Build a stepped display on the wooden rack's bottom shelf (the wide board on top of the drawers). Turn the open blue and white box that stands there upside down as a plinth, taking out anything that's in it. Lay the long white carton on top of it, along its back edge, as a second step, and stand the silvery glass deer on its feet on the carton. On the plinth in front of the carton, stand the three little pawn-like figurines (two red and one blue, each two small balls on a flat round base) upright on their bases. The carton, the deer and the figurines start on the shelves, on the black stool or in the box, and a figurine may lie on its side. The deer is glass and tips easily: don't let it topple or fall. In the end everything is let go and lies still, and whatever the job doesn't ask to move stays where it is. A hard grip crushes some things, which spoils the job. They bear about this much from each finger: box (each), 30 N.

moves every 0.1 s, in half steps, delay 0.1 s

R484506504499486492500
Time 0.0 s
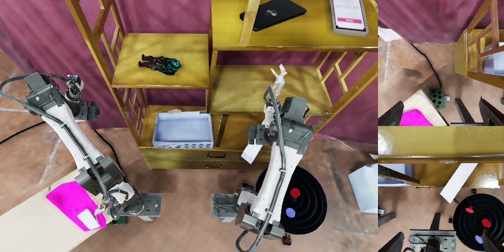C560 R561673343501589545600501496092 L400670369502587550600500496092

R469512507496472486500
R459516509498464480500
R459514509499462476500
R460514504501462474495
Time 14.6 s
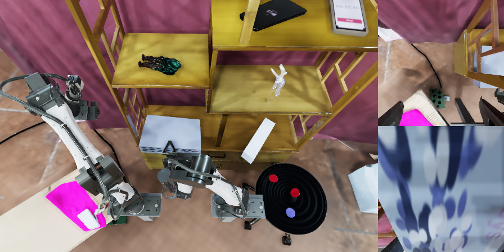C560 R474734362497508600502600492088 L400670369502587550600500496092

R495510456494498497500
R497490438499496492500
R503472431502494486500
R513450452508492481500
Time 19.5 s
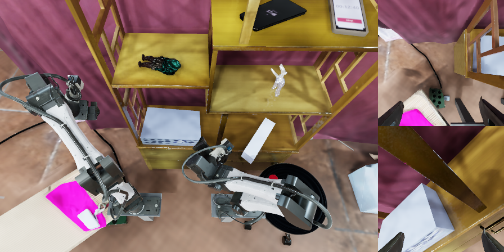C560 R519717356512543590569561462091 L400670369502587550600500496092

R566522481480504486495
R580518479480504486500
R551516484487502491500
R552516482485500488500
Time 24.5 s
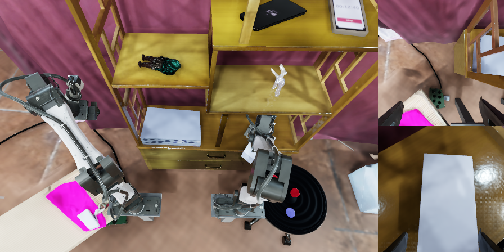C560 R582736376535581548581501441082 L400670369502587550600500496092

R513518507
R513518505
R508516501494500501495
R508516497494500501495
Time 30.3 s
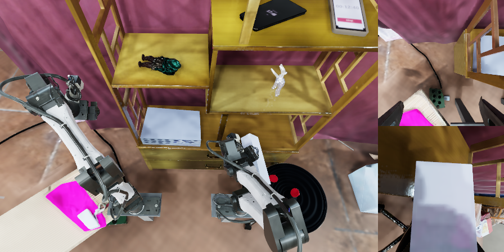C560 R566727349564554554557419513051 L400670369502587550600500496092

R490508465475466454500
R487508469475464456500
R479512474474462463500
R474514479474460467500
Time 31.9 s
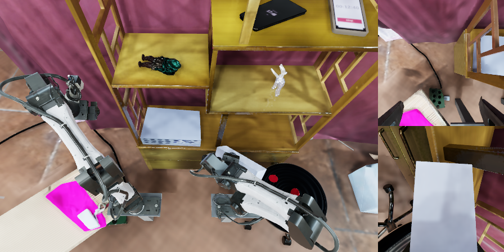C560 R542728342533568566517427566051 L400670369502587550600500496092

R483508494488494499500
R489508493492496499500
R495508494494496497500
R499508494495498494500
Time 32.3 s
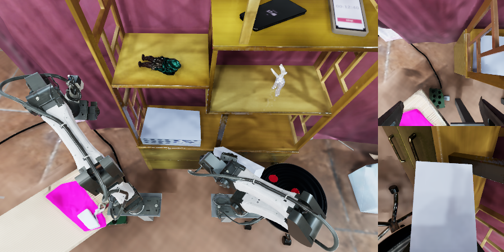C560 R540728342530571564517430570051 L400670369502587550600500496092

R500506496497498494500
R500506496497498494500
R502504498
R502504498
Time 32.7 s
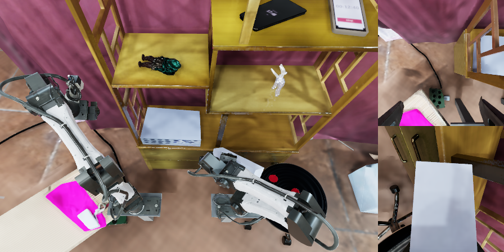C560 R540729341529572563516431571051 L400670369502587550600500496092

hold
R471498495489494507500
R443492490478490517500
R445492492480490518500
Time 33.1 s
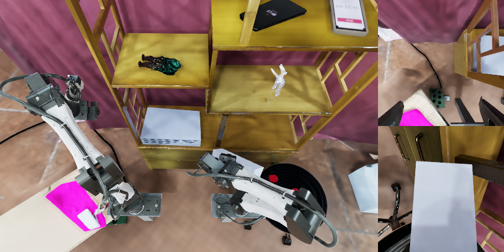C560 R538728341529574561514434574051 L400670369502587550600500496092

R434492489474490523500
R426492486470490523500
R426490488472490523500
R424488490472490523500
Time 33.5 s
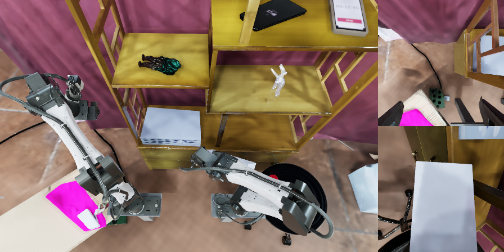C560 R528726341519583553516445582051 L400670369502587550600500496092

R421482491472490523500
R413478493472490523500
R411476500474490523500
R414474505476490521500
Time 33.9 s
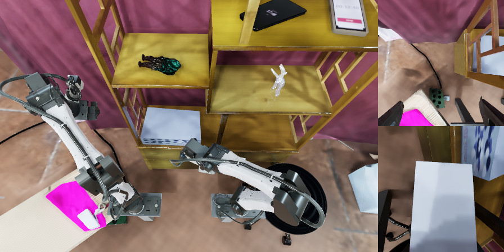C560 R515721341508590543517457588051 L400670369502587550600500496092

R415474509476490521500
R440484505482492516500
R445486510485490514500
R440480519485490514500
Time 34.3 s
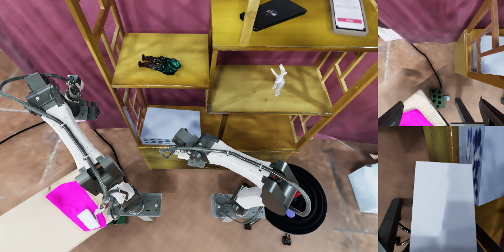C560 R503717344499594535518466592051 L400670369502587550600500496092

R427474530485490514500
R452484519489492511500
R457488527491492511500
R452484537493492511500
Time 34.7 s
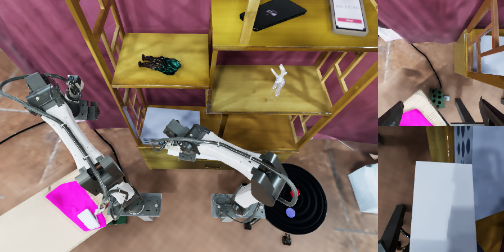C560 R493713347493595530516471594051 L400670369502587550600500496092

R439478551493492513500
R459488533493494509500
R464490538495492509500
R459490549495492509500
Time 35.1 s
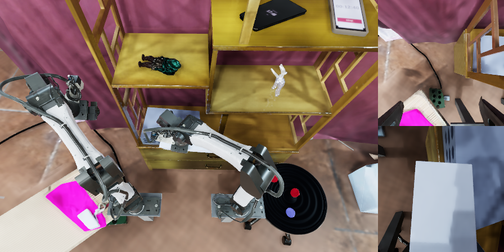C560 R485710354487595529515473595051 L400670369502587550600500496092

R449488564497492510500
R467496544497494506500
R471498545499492506500
R466494558501492508500
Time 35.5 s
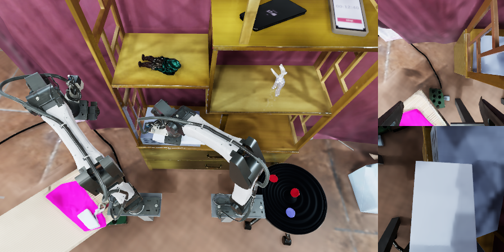C560 R477708362484594529513473595051 L400670369502587550600500496092

R460494575503492508500
R474500553501494506500
R478502555501494506500
R473500567503494508500
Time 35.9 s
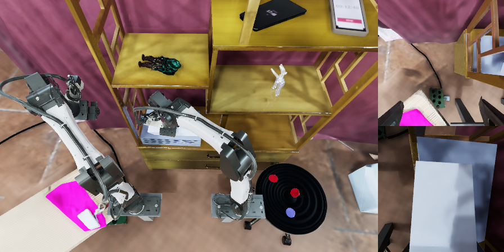C560 R472707371481593531512471595051 L400670369502587550600500496092

R469500584505494508500
R480508560502494504500
R484512560504492504500
R482510570507492505500
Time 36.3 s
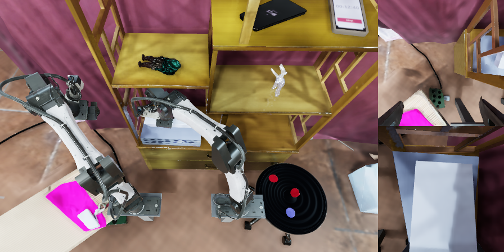C560 R467707382479592533512469594051 L400670369502587550600500496092

R482508574507494507500
R486518572505494506500
R487522568505494506500
R490526553505494506500
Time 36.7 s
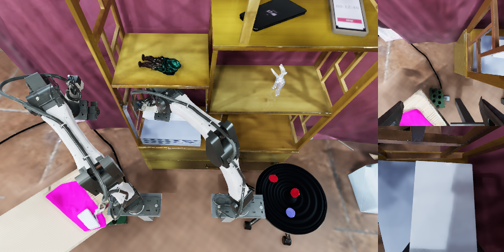C560 R464708392477590537511465593051 L400670369502587550600500496092

R496532537502494504500
R509534523
R518540516
R525548507494496499500
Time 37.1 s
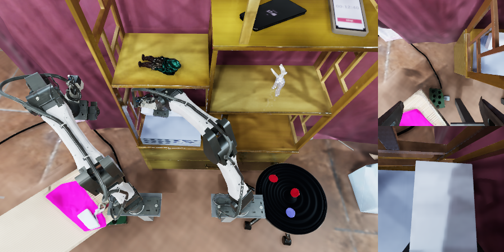C560 R462710398474588540510461592051 L400670369502587550600500496092

R527540505494498499500
R521530506
R521530504494496501500
R520528502496496500500
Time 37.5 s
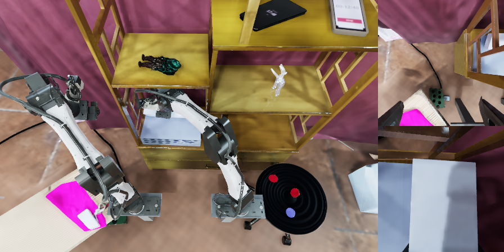C560 R464715399475588540510462592051 L400670369502587550600500496092

R520528502496496502500
R522528500496496500500
R520520496494496501500
R515512494496496500500
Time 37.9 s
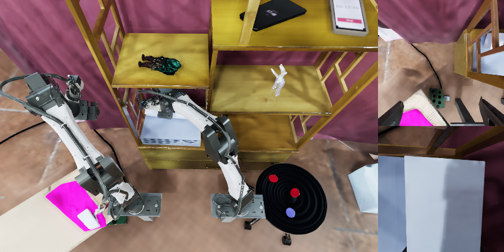C560 R466718400475588540511462592051 L400670369502587550600500496092

R513510494496496500500
R513510494496496500500
R513510494496496500500
R513510494496496500500
R511508493496496500500
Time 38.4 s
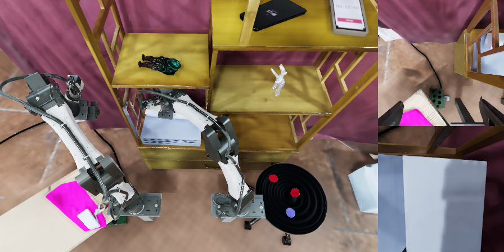C560 R466719400475589539511462592051 L400670369502587550600500496092

R508502495
R506502497
R504500500
hold
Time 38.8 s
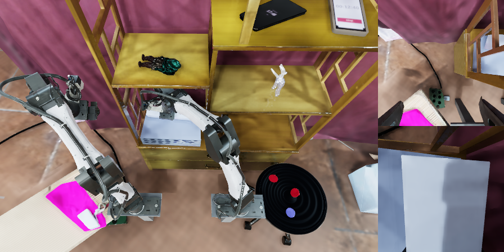C560 R467719400474589538509463593051 L400670369502587550600500496092

hold
hold
R502500502500500500540
R502500500500500500540
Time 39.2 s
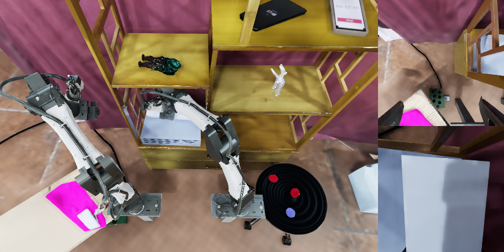C560 R467720400474589537509464593061 L400670369502587550600500496092

R500498502500500500519
R496494500
R496494500
R494492503
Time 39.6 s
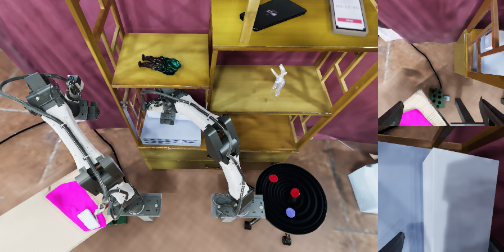C560 R468720399475590537508464593091 L400670369502587550600500496092

R495484513
R497476525
R496460519
R495460507
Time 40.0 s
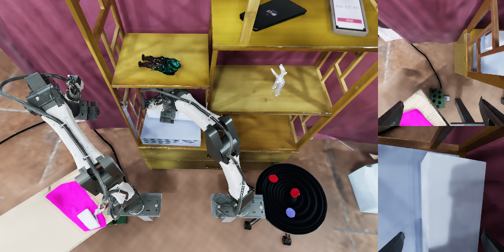C560 R468716400474589537509464593091 L400670369502587550600500496092

R502468478496506500500
R504458461494510503500
R514462442490520505500
R520464429491526507500
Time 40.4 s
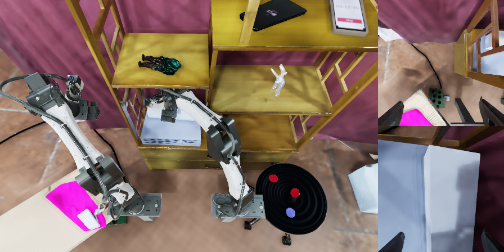C560 R471713397477591534511468594091 L400670369502587550600500496092

R522482421487528507500
R527506421484530504500
R531520420482532500500
R533522420482532500500
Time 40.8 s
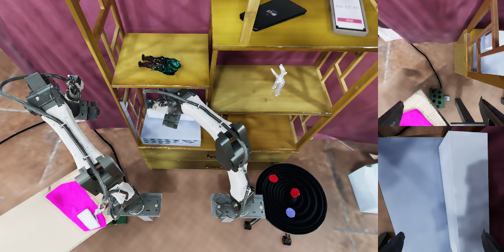C560 R477709385478593531524475594091 L400670369502587550600500496092

R536520424484534500500
R542520425486534500500
R544522425486534500500
R529516449492526499500
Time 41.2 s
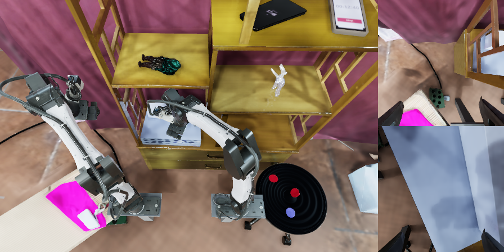C560 R484713373483595524539484591091 L400670369502587550600500496092

R529518451492524497500
R538526445489526495500
R549532434489530495500
R535520454494524497500
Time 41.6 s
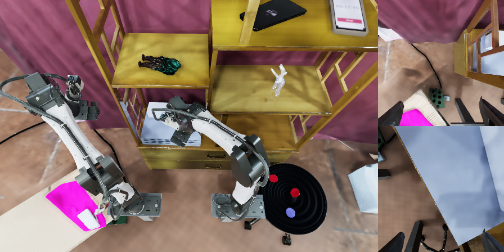C560 R490716364486597520550489586091 L400670369502587550600500496092

R535520456494524497500
R543526451493526495500
R556534442491530493500
R540522461495524494500
